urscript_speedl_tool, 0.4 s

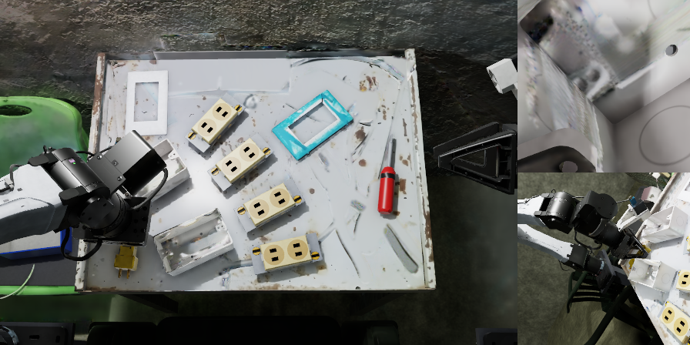R 194 601 215, -98 17 5, 17 85 49, 56. L -228 832 183, 1 100 1, 100 -1 -9, 44. Camera 1504, -3 95 31, 100 3 0

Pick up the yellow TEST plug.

speedl(in_tool([0.000, 0.000, 0.000, 0.00, 0.00, 0.00]), a=5) # right
rq_move(105) # right
speedl(in_tool([0.003, -0.002, -0.001, -0.01, 0.01, -0.02]), a=5) # left
rq_move(229) # left
